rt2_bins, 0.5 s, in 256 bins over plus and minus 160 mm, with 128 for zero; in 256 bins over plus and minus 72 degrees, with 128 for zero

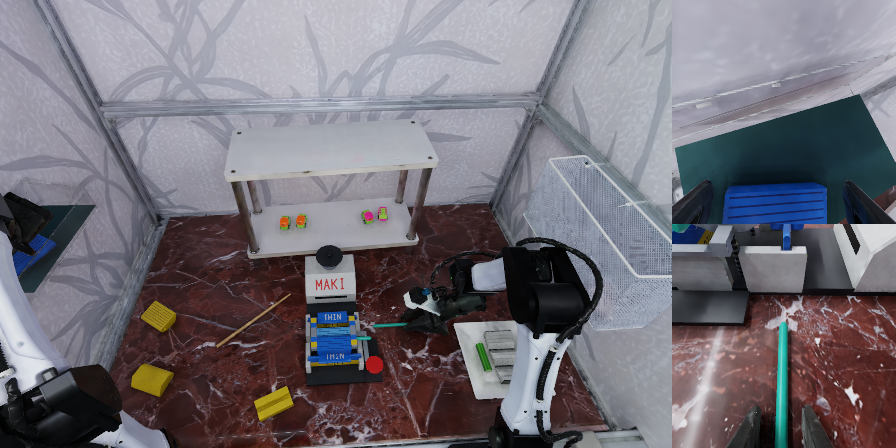R 311 -183 14, -1 83 -55, 100 0 -1, 25. L 286 542 397, 44 55 -71, 89 -39 24, 85. Camera -116 22 828, 70 -4 -72, -6 -100 0

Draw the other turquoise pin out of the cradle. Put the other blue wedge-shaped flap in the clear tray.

0 124 133 165 128 130 126 181 131 123 166 140 118 126 13
